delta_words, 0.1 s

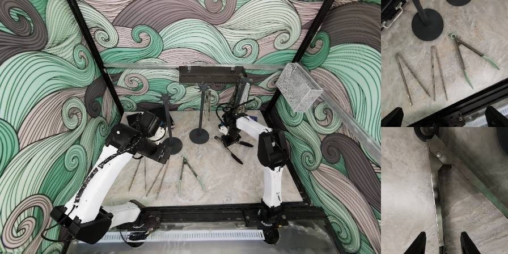R 251 807 549, 2 100 4, 89 -4 46, 40. L -130 567 344, 16 92 37, 92 0 -40, 94. Camera 865, 1 76 65, 100 -1 0

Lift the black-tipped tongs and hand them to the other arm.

R left 1 up 3 near 8 tipaway 1 ccw 2 open 3 L right 0 tipaway 0
